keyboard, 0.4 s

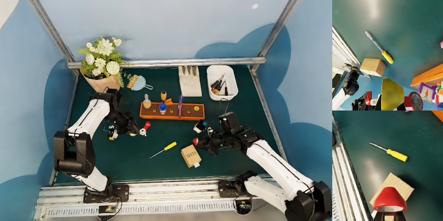R 153 792 269, -70 71 7, 43 33 84, 13. L -131 794 337, 60 78 -18, -6 27 96, 11. Camera 935, 1 87 49, 100 -1 0

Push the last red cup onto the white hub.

R> a57 r13 w1 i30 q24 j12 x13 L> r1 x11
